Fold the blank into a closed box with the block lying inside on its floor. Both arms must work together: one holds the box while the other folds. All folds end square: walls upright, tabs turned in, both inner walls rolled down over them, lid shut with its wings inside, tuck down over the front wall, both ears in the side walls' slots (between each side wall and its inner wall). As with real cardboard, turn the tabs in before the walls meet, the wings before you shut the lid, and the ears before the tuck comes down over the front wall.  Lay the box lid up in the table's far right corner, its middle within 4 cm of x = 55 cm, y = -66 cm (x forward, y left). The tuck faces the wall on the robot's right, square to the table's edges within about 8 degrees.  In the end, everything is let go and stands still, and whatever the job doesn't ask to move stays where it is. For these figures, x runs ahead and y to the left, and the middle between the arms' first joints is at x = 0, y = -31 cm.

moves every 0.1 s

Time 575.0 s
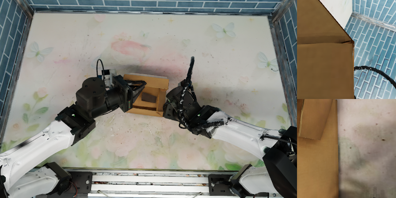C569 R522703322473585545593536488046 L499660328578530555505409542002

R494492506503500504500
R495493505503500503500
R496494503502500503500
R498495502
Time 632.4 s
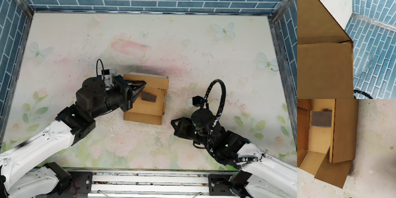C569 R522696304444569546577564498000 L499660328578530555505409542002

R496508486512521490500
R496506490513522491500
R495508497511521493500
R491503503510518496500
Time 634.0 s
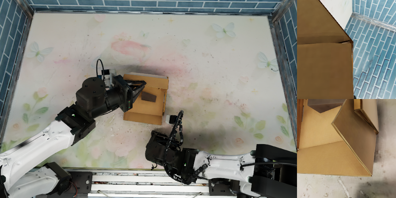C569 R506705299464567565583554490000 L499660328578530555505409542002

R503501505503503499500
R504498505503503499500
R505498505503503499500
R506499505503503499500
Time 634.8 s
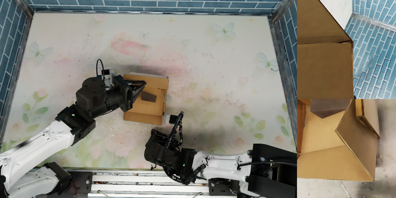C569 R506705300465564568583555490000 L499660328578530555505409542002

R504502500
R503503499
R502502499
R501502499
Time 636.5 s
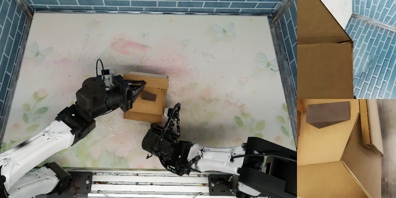C569 R505706307470566568585552488000 L499660328578530555505409542002

R494481515500497503500
R494480515500497503500
R493482514501497503500
R493484512501497503500
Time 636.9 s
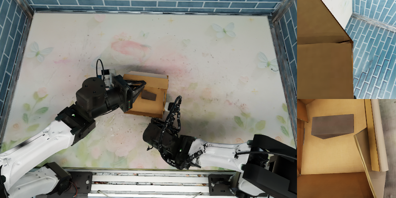C569 R506703311470566569585552487000 L499660328578530555505409542002

R493487508500497503500
R494486508500497503500
R494486509500497503500
R495486510501497503500
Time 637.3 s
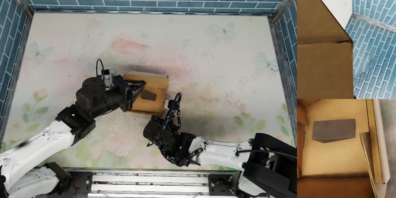C569 R506703312470567568585551487000 L499660328578530555505409542002

R494486508501497504500
R494487505501497504500
R493487504501497504500
R493487504501497504500
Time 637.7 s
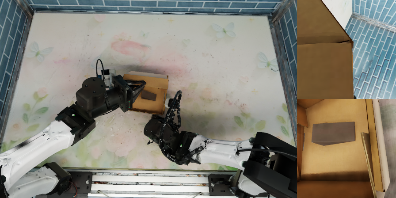C569 R506702313470567568585551488000 L499660328578530555505409542002

R493487504501498504500
R493486504501498504500
R493487503501498504500
R495491502501498503500
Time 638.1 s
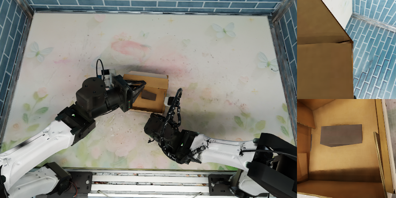C569 R505700314467566568584553489000 L499660328578530555505409542002

R497497501
hold
hold
hold
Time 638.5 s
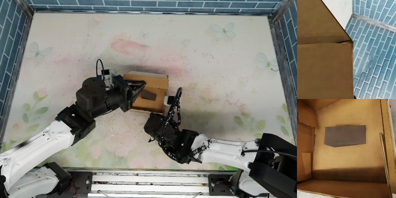C569 R504699314466565567584554490000 L499660328578530555505409542002

hold
hold
hold
hold
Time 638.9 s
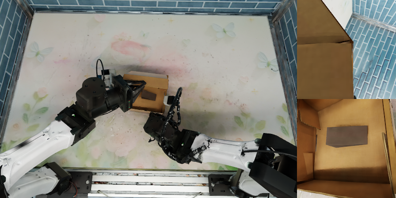C569 R504699314465565568583554490000 L499660328578530555505409542002

R501502500
R502502499
R502502501
R502502503
R502501505
R502501505
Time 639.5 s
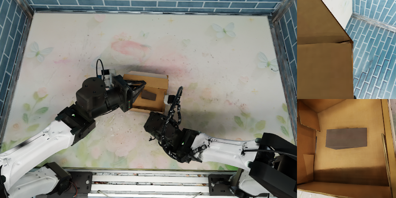C569 R504698315465565568583555490000 L499660328578530555505409542002

R501501503
R500501502
hold
hold
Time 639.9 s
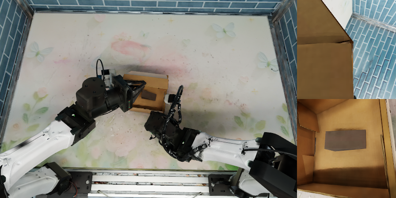C569 R505699316466565568583554490000 L499660328578530555505409542002

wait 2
R501499495
R504497489
R504495486499499501500
R507492485498499503500
R511490484495496507500
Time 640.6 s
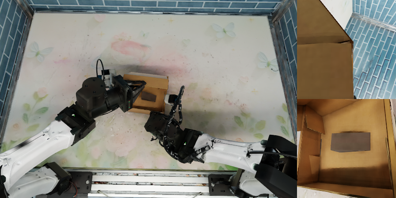C569 R504696314463564568582557492000 L499660328578530555505409542002

R514491484492493510500
R516491485489490513500
R517491488488488515500
R512493492488486515500
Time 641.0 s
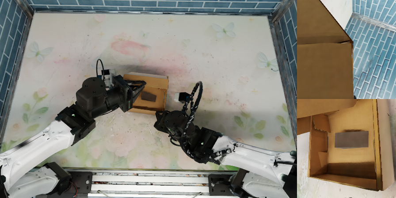C569 R510691313450562561573567491000 L499660328578530555505409542002

R506495495488484515500
R499497500489483515500
R496498503490482515500
R494499505490482515500
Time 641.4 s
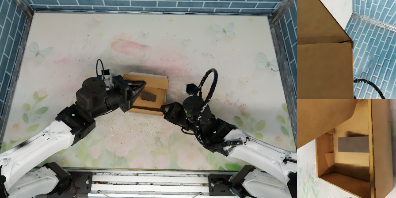C569 R514690318437560549564576489000 L499660328578530555505409542002

R494501506491482515500
R493499506494485513500
R492496505498487512500
R491494501500490509500
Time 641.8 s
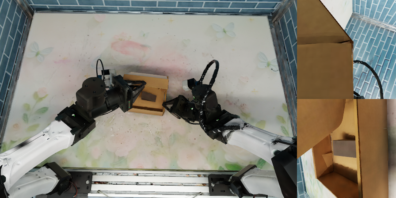C569 R515693322427557538557581487000 L499660328578530555505409542002

R491497501501492506500
R492498502502494504500
R493499503502495503500
R496501502502497503500
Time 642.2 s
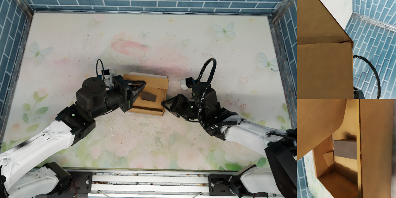C569 R514695323425556535556582489000 L499660328578530555505409542002

R497501501502497503500
R497503499502497503500
R499506498501498502500
R499505496
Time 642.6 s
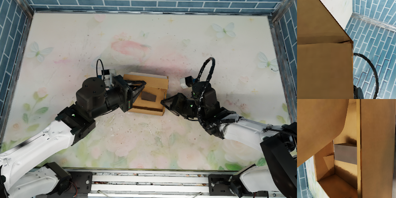C569 R514695325424554536554583491000 L499660328578530555505409542002

R500504494
R500504493
R500505493
R501505492
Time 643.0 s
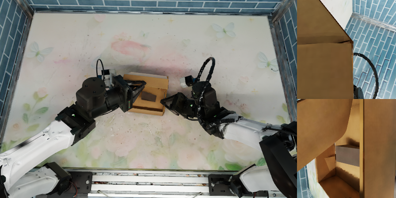C569 R513695325424553537554584492000 L499660328578530555505409542002

R501506492
R500505493
R500502496
R499500498
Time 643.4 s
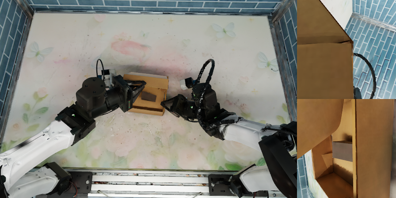C569 R514696324423553535554584491000 L499660328578530555505409542002

hold
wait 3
L500501501496500501498
L501502503493500501498
L501501505489500501498
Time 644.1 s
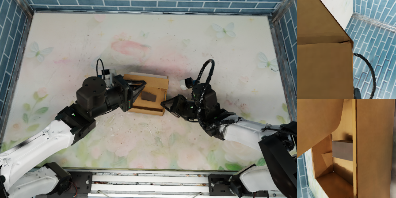C569 R514696323423553535554584491000 L499660328578531555506410543002

L500500506486500502498
L499499507484500502498
L499500507483500502498
L499501507483500502498
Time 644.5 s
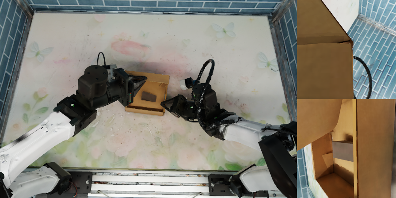C569 R514696323423553535554584491000 L500658332577538551506415553002

L499501506483501502498
L499501505482501502498
L499501505482501502498
L499500505481501502498
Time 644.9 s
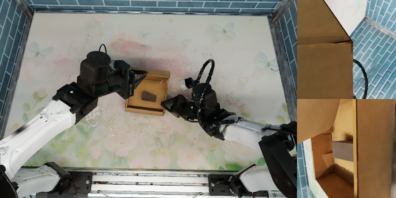C569 R514696323423553535554584491000 L500656335576545546508423563002

L499500505481501502498
L499500505481500502498
L499501504481500501498
L498501504482500501498
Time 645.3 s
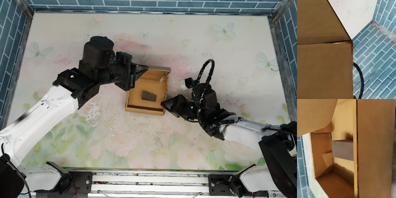C569 R514696323423553535554584491000 L501654339575553540509432573002

L498500504482501501498
L498500505482501501498
L498499505481501501498
L498500503481501501498
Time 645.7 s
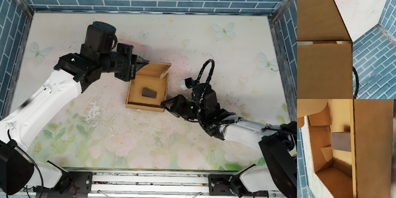C569 R514696323423553535554584491000 L501652343574558533510442581002

L498500502480501501498
L498501501480501501498
L498502503480500501498
L496503499480500501498
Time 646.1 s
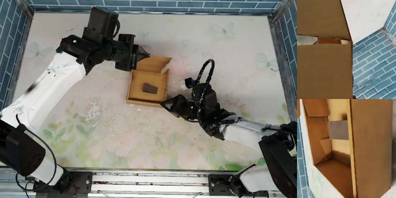C569 R514696323423553535554584491000 L502651348574563525510452587002

L494504496479500502498
L495503496481501501498
L497502497484501501498
L499503497486501500498
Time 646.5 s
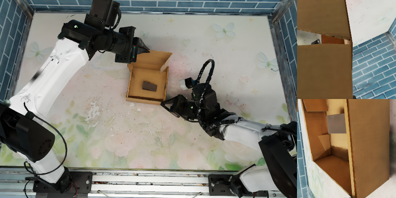C569 R514696323423553535554584491000 L502650351572566519511462592002

L499504496487501500498
L499503497488500500498
L499502498489500500498
L499501499489500500498
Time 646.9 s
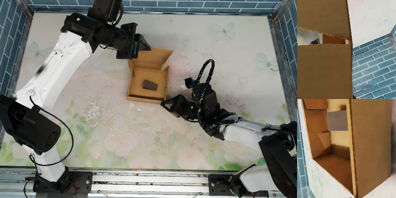C569 R514696323423553535554584491000 L503650353572568516511466593002

L498501497490500500498
L497503494491500500498
L496505491491500500498
L497505491492500499498
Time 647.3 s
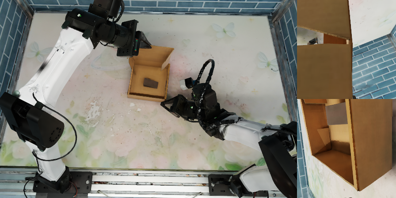C569 R514696323423553535554584491000 L503649354572568515511467594002

L496505491492500499498
L497505491492500499498
L497505492492500500498
L498505493494500500498
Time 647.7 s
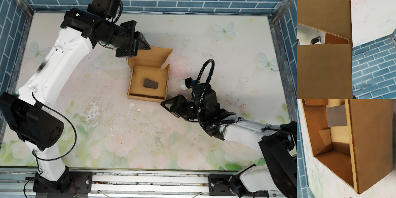C569 R514696323423553535554584491000 L502649353573568513511470595002

L499504495496500501498
L500503498
L500502500
hold
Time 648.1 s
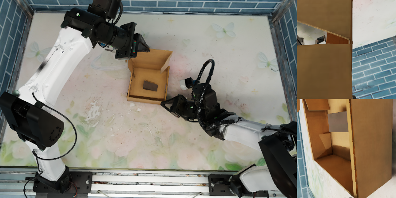C569 R514696323423553535554584491000 L502650351572569510511474596002

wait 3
R502496496
R503492492
R502488491501499500514
R500486494502498499505
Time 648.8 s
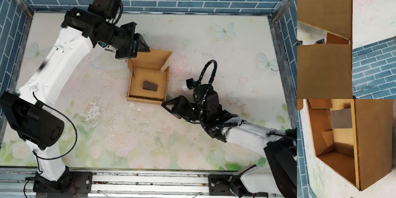C569 R515694322423553535554584492005 L502650351572569510511475596002

R497490495506493497500
R495494495510489495500
R493493497514484494507
R490490499518481494507
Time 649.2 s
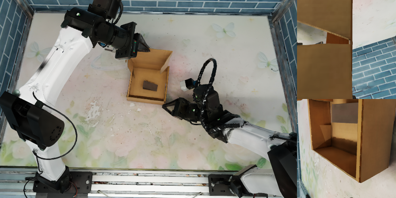C569 R515694320423555533559581503003 L502650351572569510511474596002

R489489501519479494507
R489492500519478493505
R490495500519478493506
R491498499518478492500
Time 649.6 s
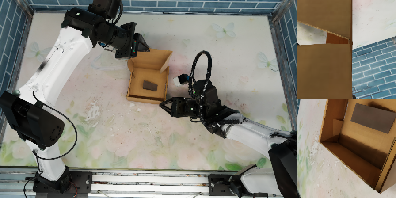C569 R513692321422555529562574526009 L502650351572569510511474596002

R491499499518477492505
R491498499518477493500
R491497499518477493506
R492498498518477493500
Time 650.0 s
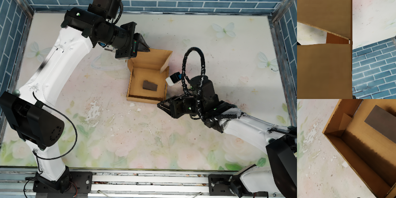C569 R511692321422558522560560553016 L502650352572569510511474596002

R492498499517478493505
R492498499517478493500
R492499499517478492505
R492499498517477492500
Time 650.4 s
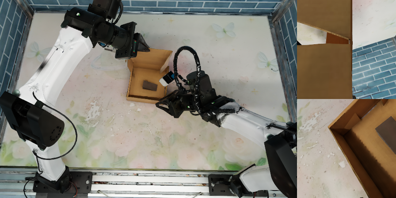C569 R510692323423562518552543573022 L502650352572569510511474596002

R491499497517477492506
R491500497516477492500
R491501497516478492505
R492501498515479492500
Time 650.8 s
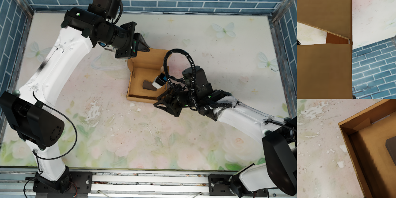C569 R508691323425565513538525589028 L502650352572569511511474596002

R491502501513481493500
R489503505512484494500
R488505507511485494500
R488506507510486494500
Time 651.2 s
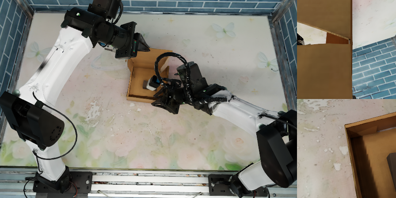C569 R506692325427568511526513596029 L502650352572569511511474596002

R489506508509487494500
R489506508509488495500
R492504505506492496500
R494502501503494497500
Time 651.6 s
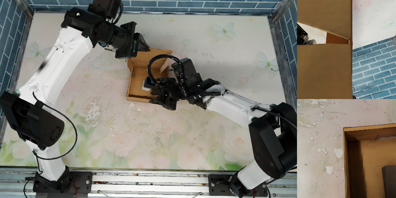C569 R503694328430570510515501599029 L502650352572569511511474596002

R495503500500497498500
R494506501
R494510501
R494511501
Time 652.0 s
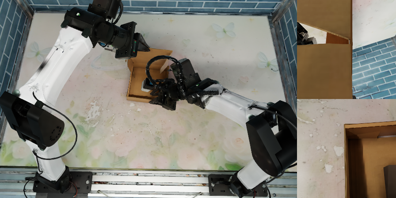C569 R503695328431571509514501599029 L502650352572569511511474596002

R493507502
R494506501
R495507499
R496509498
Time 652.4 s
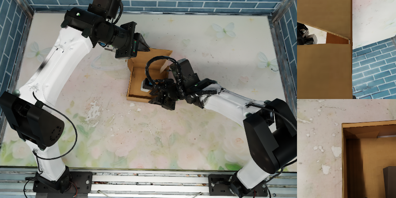C569 R503697329430571509514500599029 L502650352572569511511474596002

R497511496
R498511495
R498508496
R497506496
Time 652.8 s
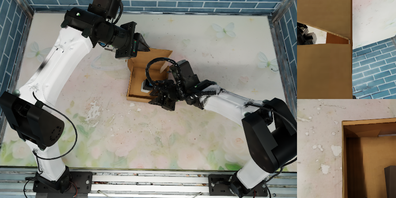C569 R503698329430571510514500599029 L502650352572569511511474596002

R497506496
R497506496
R498505496
R499503498
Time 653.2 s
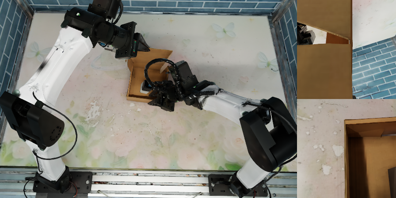C569 R502699328431571509513501599029 L502650352572569511511474596002

hold
hold
hold
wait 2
R500499499499500501486
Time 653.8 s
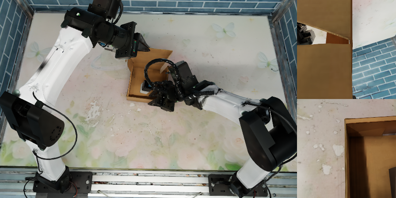C569 R502700328431572508513501599026 L502650352572569511511474596002

R500499500499500501486
R500500500499500501476
R500499500499500501484
hold
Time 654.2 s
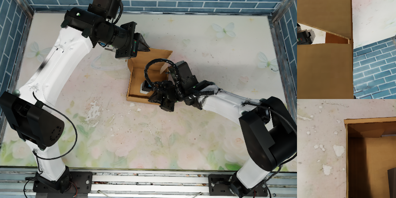C569 R502700328430571508513501599002 L502650352572569511511473596002

hold
R499499496
R498499492
R499500489
R498499485
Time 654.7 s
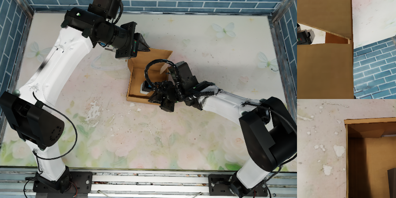C569 R502700328430571508513501599002 L502650352572569511511473596002

R498500481 L500501500
R498500478
R498500479 L500502500
R498500481 L500503500
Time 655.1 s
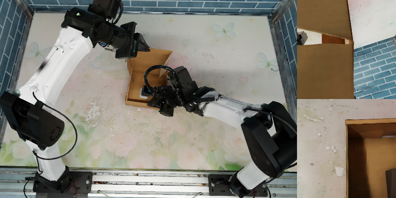C569 R501699323429570508512501599002 L502650352572569511511473596002

R499500485 L500503499
R500501486 L500503499
R500501486 L501503499
R501501485 L500502500
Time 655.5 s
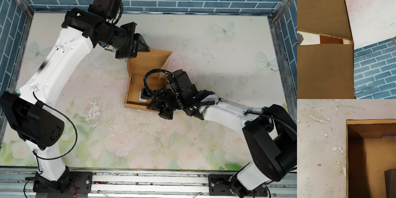C569 R501699321429570508513501599002 L502651352571569511511474596002

R501501485 L501502500
R502501488
R502501489
R502501490 L499501498
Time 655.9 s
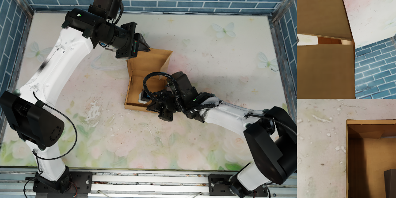C569 R501699319429570509513500599002 L502651352572569511511473596002

R501501490 L499501498
R501501491 L499502497
R502501491 L500501497
R502501492 L500501498
